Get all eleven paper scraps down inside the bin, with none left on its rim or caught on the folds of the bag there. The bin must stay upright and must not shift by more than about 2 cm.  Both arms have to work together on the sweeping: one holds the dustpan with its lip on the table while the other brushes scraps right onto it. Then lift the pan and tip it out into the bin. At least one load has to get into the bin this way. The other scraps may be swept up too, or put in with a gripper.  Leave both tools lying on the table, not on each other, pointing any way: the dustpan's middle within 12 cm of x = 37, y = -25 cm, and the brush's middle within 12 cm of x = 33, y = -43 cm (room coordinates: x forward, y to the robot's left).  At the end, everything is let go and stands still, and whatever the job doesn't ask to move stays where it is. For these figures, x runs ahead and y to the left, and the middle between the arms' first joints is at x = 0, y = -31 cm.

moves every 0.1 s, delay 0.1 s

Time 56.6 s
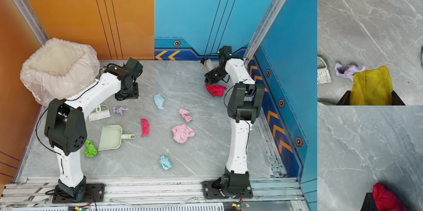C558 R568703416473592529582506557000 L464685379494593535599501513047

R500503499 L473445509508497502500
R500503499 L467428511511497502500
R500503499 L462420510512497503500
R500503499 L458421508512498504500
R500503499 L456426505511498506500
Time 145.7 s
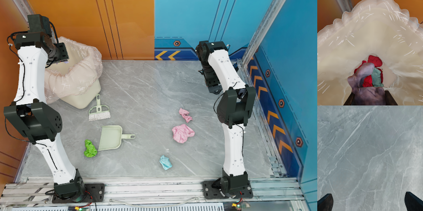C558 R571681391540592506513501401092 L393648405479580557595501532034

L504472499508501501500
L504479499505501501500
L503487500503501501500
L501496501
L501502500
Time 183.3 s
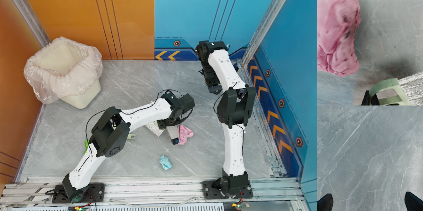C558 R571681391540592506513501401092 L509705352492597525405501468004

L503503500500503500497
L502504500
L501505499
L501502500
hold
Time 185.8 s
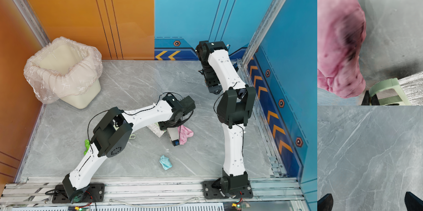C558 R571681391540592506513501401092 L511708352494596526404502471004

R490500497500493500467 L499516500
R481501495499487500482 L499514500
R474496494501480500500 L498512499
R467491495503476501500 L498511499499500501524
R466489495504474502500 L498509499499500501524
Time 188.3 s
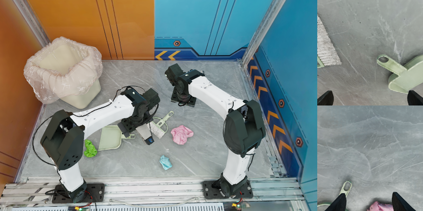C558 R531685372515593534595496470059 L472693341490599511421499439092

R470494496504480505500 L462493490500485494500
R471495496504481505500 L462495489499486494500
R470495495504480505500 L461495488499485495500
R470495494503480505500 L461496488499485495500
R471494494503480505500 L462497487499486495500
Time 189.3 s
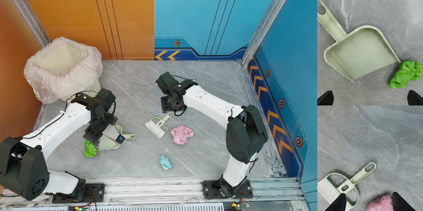C558 R516687365497593536599498513059 L439692333495600505449502414092

R470494493504480506500 L463508482497490496500
R468494493504479506500 L465512484498490497500
R467494492504478506500 L466516485498491497500
R469493493504480506500 L471517486499492497500
R467493491504478506500 L477516490500494497500
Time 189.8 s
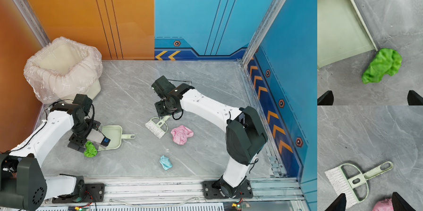C558 R508688361488593534594499535059 L423696326497600499466498406092

R465494489503476506500 L483516494502496497500
R461495487503473506500 L490511497502499497500
R459497485503472507500 L496506500503500498500
R459498485503471507500 L501501502503501498500
R459500486503471506500 L502501501502501498500
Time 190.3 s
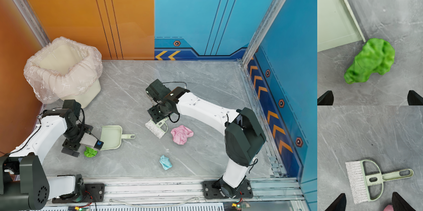C558 R498688356478593530581500559059 L417701324498600499471498404092

R459503485503471506500
R458506485503470505500
R457507485502470506500
R457506485502470506500
R456504486503470507500
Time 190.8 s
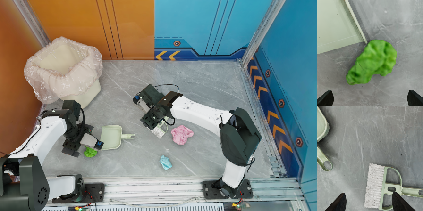C558 R488691349468592522558501582059 L418701324500600500470500405092

R455503486503470508500
R455505485503470508500
R457507485503471508500
R465504489502478507500
R468504490502480507500
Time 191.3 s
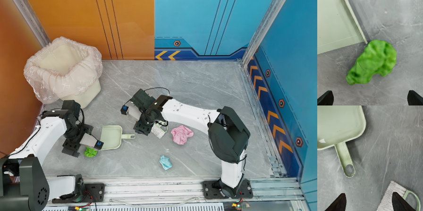C558 R478695343462592511529501596059 L418701324500600500470500405092

R470503492502483508500
R471504492501484507500
R473504492501485507500
R475502494500488507500
R477501494500489507500
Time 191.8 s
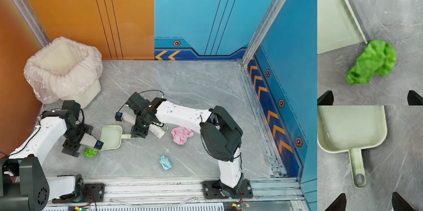C558 R473698340459591505513500599059 L418701324500600500470500405092

R478501495500490507500
R478503494500490507500
R478503494500490506500
R479502494500491506500
R481500496500493506500
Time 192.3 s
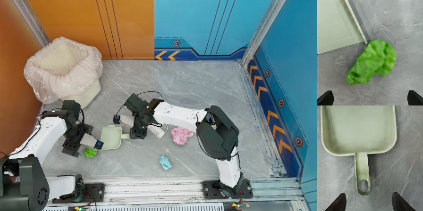C558 R470700339458591502506500600059 L418701324500600500470500405092

R484498496500495506500
R484497497500496506500
R485497497500496506500
R485497497499496506500
R486497498499496506500
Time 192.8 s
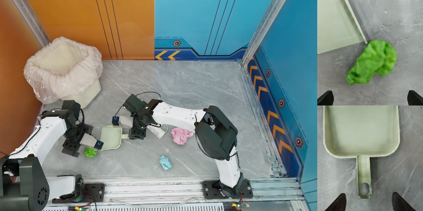C558 R469701339458591502503500600059 L418701324500600500470500405092

R487498498499497505500
R491499498500498503500
R495499499
R498499500
hold
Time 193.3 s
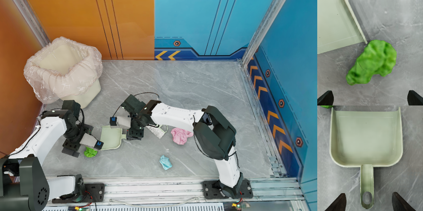C558 R466700338454589500500500600059 L418701324500600500470500405092

hold
hold
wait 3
R496504500 L503501498500502500500
R491507499 L506503497500505500500
R488514498 L509512496501508500500
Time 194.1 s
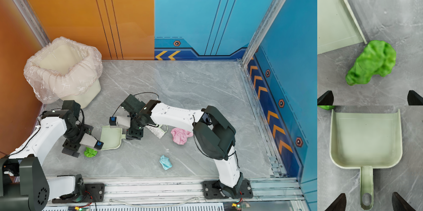C558 R465700338453588500500500600059 L418701324500600500470500405092

R488518497 L511519497501509500500
R491514498500502500500 L509517500502508500500
R494514501500503500500 L506514505503505500500
R496513502500503501500 L504513507503504500500
R497514502501503500500 L503513505502503500500
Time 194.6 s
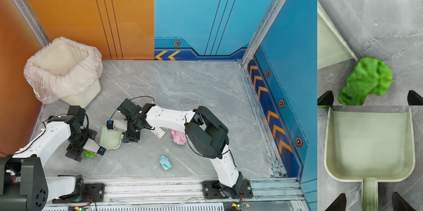C558 R461706337453589498498501600059 L420707321500600499464500407092

R499516500 L503512504501503500500
R502516499 L502509505
R504517498499503498500 L502508505
R504517498499503498500 L502508503
R504513498499503498500 L502508502
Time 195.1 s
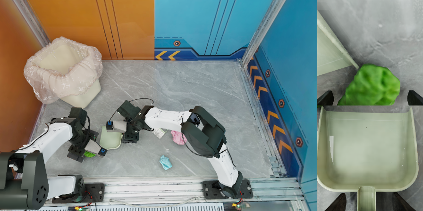C558 R460709338452588499499500600059 L420711322500600500463500407092

R505510498 L502509502
R505507498 L502507502
R505507498 L502505502
R505507498 L502502502
R505507497 L502502502
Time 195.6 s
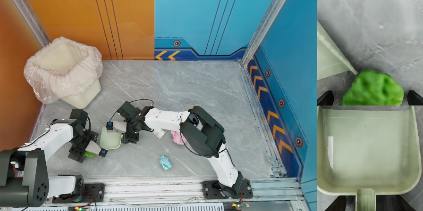C558 R460711338452588499499500600059 L420713321500600500463500407092

R505506498500502498494 L502502502500502500494
R503504498500501499494 L502503502500502500494
R503504498500500499488 L502503503500502500488
R504504498500500498488 L502503503500502500488
R505504498500500498488 L502503503501501500488
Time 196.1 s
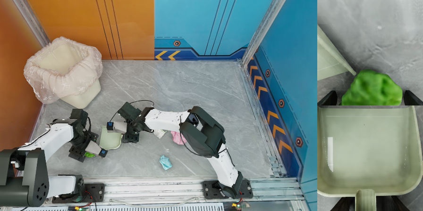C558 R460712338452588500501500600047 L420713321500600500462500407080

R505504499500500498488 L502503502501501500488
R505504499500500498488 L501503502500500500488
R505504500500500498488 L501503502500500500488
R505504500500500497488 L501503501500500500488
R505504500500500497488 L501503500500500500488
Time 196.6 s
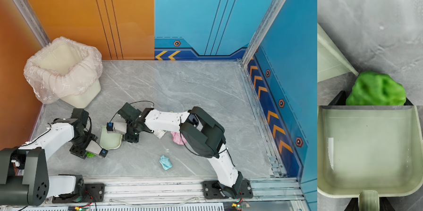C558 R459712337451587500501501600025 L421713322499600500461500408059

R505504500500500497488 L501502499500500499488
R505504501500500498489 L501502499500500499488
R505504501500500498494 L501502499500500500494
R505504501500500497494 L501502499500500500494
R504504500500500498494 L501502499500500499494
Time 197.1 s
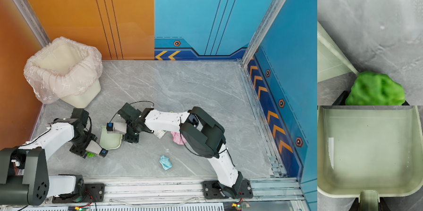C558 R459712337451587500500501600020 L421713322499600500461500408054

R504504500500500498504 L501502499500500499504
R504504500 L501502499
R504504500 L501502499
R504504499 L501502499
R504503499 L501502499
R503503499 L501502499
R503503500 L501502499
R503503500 L501502499
R502503500 L501502499
R502503500 L501502499
R502503500 L501502499
R502503500 L501502499
R502503500 L501502499
R502503500 L501502499
R502503500 L501502499
R502503500 L501502499
R503496500 L501495499
R503489500 L501489499
R503478500 L501476500
R502468499 L501462500
R502463501500503499500 L499450503502496498500
R498459502500505502500 L498446503502493497500
R494457504500507505500 L497447499501491496500
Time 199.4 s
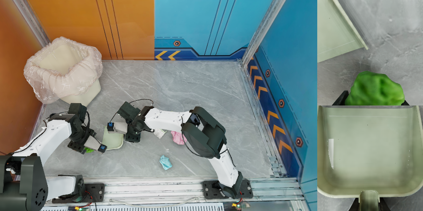C558 R462711336457590500501501600020 L421706325500600504461504408054

R490457506501508508500 L495449498501488495500
R486457507501509510500 L495449498501485494500
R483456509502510511500 L495449500502484493500
R480456509502508513500 L497461497501487494500
R479456510503508514500 L497461497502487494500
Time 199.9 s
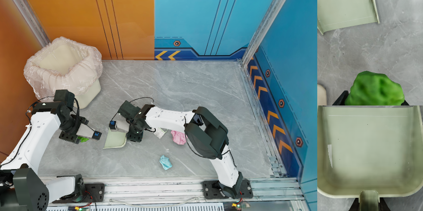C558 R467709337464593502510501599020 L419686331504599512474513404054

R477455510503508514500 L497459499503486493500
R477454511503509515500 L496450504505484492500
R476454511503510515500 L496447507506483492500
R475453512504510516500 L496450506505482491500
R475453512504510516500 L497455505504482491500
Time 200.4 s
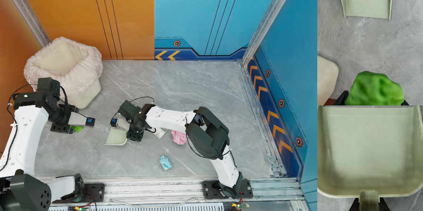C558 R468708338467594506520501598020 L416671336508597521490522403054

R474453512504510517500 L496456506504482490500
R474453512504510517500 L496454508505482490500
R473453511505509517500 L496455508506482490500
R473454512505509517500 L496456510506482490500
R473454512505510517500 L496457512506482489500
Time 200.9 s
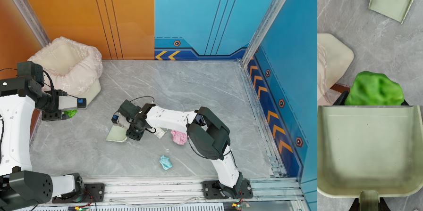C558 R469707340469594511531499595020 L413655342512594532510531405053

R473455512505509517500 L496459512506483490500
R472455512505509518500 L495461516507482489500
R472454512505510518500 L495462519507481489500
R471454512505509518500 L495464519507482489500
R471455512505509518500 L494467524507482489500
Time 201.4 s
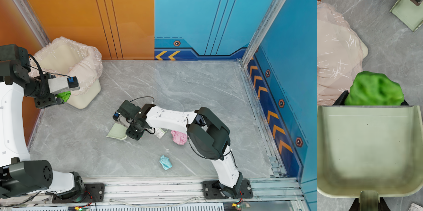C558 R470707342471594515541498591020 L410642352513590542531536412053

R471455513505509518500 L493469527507482488500
R471455513506509518500 L493471528507482489500
R471455513506510518500 L492474532508482489500
R470456513506510519500 L492475534509482489500
R470456514506509519500 L491475537510482489500
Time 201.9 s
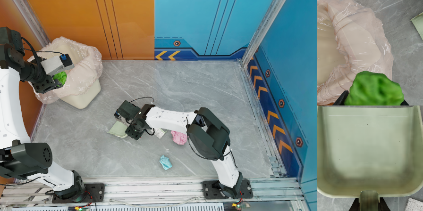C558 R471707343474594520551496586020 L407635364514586549551537422053

R470457514506509519500 L490475541511482489500
R470458514506510518500 L490477543511482489500
R470458514506510518500 L490478543511483489500
R470459514506510518500 L491479544512483489500
R469461514506510518500 L490480544512482489500
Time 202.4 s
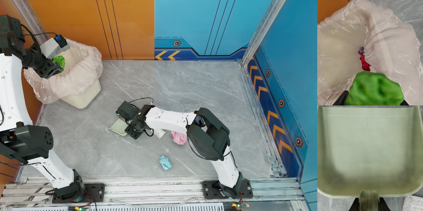C558 R472707345476594524560495580020 L403633381513581557569534436053

R470462515505510518500 L491480542512483489500
R469464515505510518500 L490482544512482489500
R469467515505511517500 L490485545512481489500
R470470514505509517500 L491485538512483490500
R471475513505510516500 L489488534510482490500
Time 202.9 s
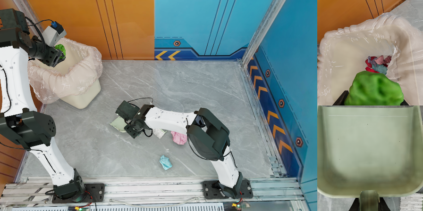C558 R472705347478593529569494572020 L400635397512576564584527452053

R471480512504510515500 L487489529510481491500
R471482512504510515500 L487489525509482492500
R471487512504509514500 L488492518507481492500
R470487512504509515500 L490494513505481492500
R469487512505508515500 L490496509504482492500
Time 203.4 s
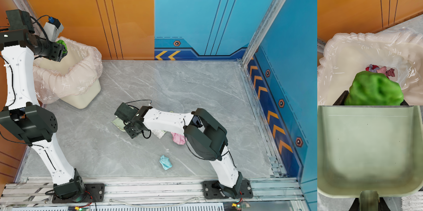C558 R472708348481593532576493565020 L397639406509573568594518469053

R471488511504506514500 L492492506504483493500
R473490510503504513500 L492488504505483494500
R475491509503503513500 L493484502505484495500
R476493508502502512500 L494482501505484495500
R477492506502501511500 L494478500506487497504
